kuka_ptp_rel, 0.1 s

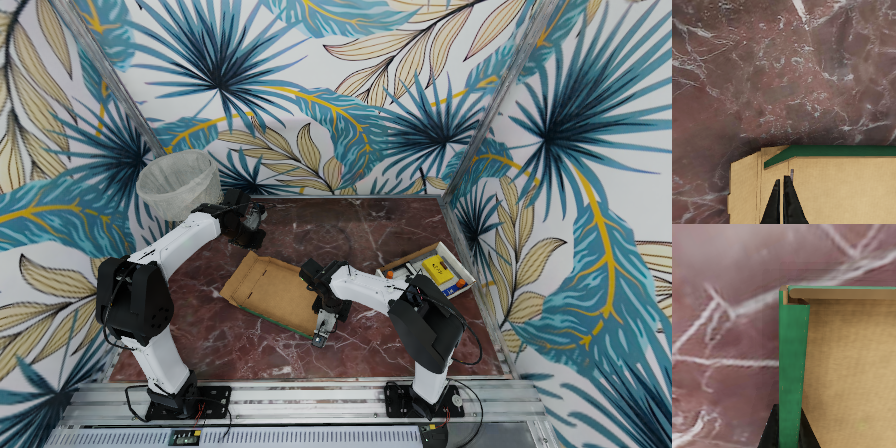R joints 48 106 70 -54 -1 -111, 214 -63 24, -4 1 -100, 38 93 0, 9. L joints -13 110 91 -51 8 4, 425 184 105, 28 -21 -94, -34 -93 11, 0. Camera -38 -64 798, 62 -1 -78, -1 -100 1

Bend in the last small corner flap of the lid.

R: PTP_REL {A1 -0.01, A2 -0.02, A3 -0.03, A4 -0.04, A5 -0.16, A6 -0.02}
R: GRIP(0.0)
L: PTP_REL {A1 0.03, A2 0.03, A3 0.02, A4 -0.01, A5 0.04, A6 0.05}
